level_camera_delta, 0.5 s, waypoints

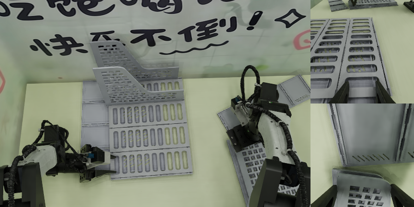R 279 1022 281, 0 100 0, 93 0 37, 83. L -130 1025 204, 89 44 5, 5 1 -100, 40. Camera 1050, 0 93 36, 100 0 0

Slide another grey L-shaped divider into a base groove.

R498413511522500504487 L495514496498501507500
